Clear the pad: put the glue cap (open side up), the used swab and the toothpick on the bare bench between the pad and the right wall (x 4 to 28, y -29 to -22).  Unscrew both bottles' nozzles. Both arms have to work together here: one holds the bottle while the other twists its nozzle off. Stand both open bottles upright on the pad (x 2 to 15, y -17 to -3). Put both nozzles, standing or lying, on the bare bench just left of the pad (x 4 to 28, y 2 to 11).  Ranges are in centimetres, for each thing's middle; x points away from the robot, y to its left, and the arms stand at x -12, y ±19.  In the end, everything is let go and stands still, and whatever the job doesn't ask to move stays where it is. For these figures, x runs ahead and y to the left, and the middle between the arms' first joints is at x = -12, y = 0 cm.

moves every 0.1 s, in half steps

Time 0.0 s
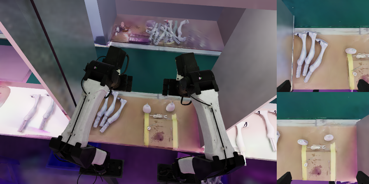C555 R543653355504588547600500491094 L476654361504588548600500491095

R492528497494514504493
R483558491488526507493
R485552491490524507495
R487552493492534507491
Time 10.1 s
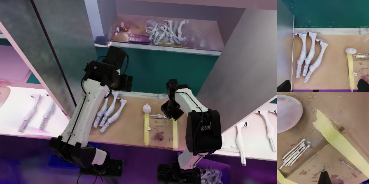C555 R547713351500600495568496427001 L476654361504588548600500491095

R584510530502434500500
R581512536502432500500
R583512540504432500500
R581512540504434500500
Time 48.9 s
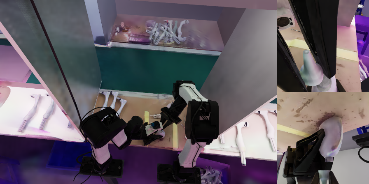C555 R530704332451573453568498427014 L533719331591539515516500401030

L500498500500500500522
L500500500500500500519
L504494498
L504492498
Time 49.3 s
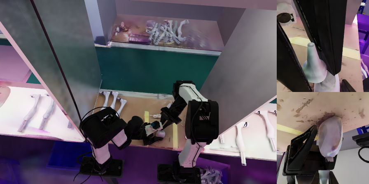C555 R530704332451573453568498427014 L532720331590541516518500402050

L504492498
L478476496500502500500
L453462491
L436454505500504504500
L429468517497506508500
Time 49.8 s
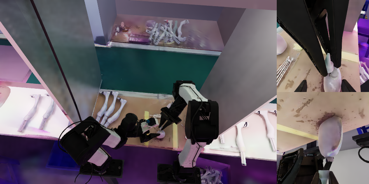C555 R530704332451573453568498427014 L526710334591537521521503402050

L446500508491510515500
R486498503506502494490 L469514520489514511500
R470494504511506485490 L488516535490518507500
R460490507517508481490 L494508557494516502500
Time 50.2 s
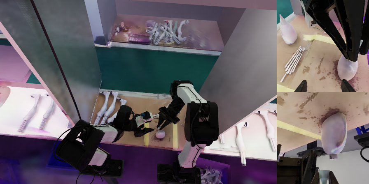C555 R527703332453576455568499427014 L520712341588543519521498402050

R453496509518512477490 L499496568502514498500
R471506510511512481490 L503490540504514496500
R489516509503512486490 L503492512504514496500
R505520508499510490490 L503494492502512496500
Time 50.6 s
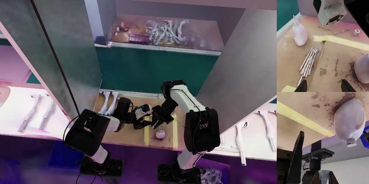C555 R521701332457582461567500426014 L519712349589543517519499402050

R511520507499508492490 L503494492502510496500
R510518503500504494490 L504494496502508498500
R510518503498502494490 L504494496502508498500
R508514503 L502496498
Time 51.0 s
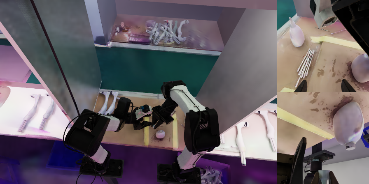C555 R522702332458583462565499424014 L520712348590542514516499401050

R506510504
R504508500
R502508498
R500506498
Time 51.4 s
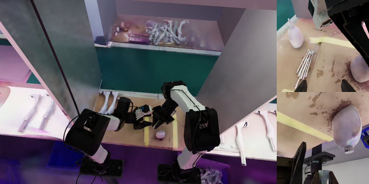C555 R522703333459583462565497424014 L520711348590542513514500401050

hold
hold
hold
hold
L488500529498498500507
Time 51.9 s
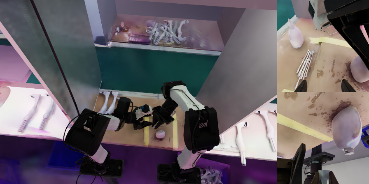C555 R522703333459583462565497424014 L520711348590542513515499401051

L476500556498498500507
L478500580
L485500577500504498500
L495504567500508498500
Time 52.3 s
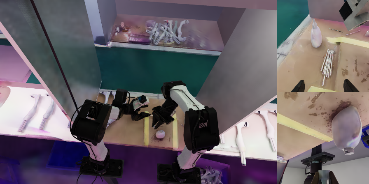C555 R522703333459583462565497424014 L517711363590541516518500402056

R482500501508502493490 L499504564498508498500
R466500504513504487490 L503504566498508498500
R454502507517506483490 L505504568498506498500
R439506510521510480490 L504506562496506498500
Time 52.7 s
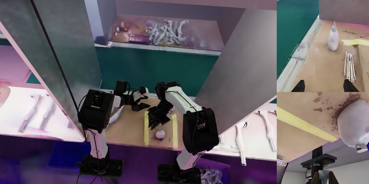C555 R517704332464586464565496424014 L517711377590540515516501401056

R431514517523514478490 L504508556494506498500
R429518519523514478490 L503506546494504498500
R427528523523516480490 L504506522494504498500
R428536527523518480490 L502508500494504498500
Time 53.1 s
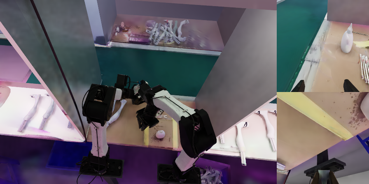C555 R506706332472591471564495423014 L517711385591540514515501401056

R440536528521516482490 L501508490494504498500
R456548527517514487490 L501506492
R470550528515512491490 L500506494
R480542524512510495490 L500504494
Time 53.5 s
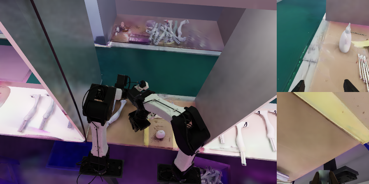C555 R498714333478595478560495420014 L518711385591539512513499401056

R489542519510508497490 L500504496
R491536515508504499490 L500502496
R493534513508502499490
R493526511506500500490
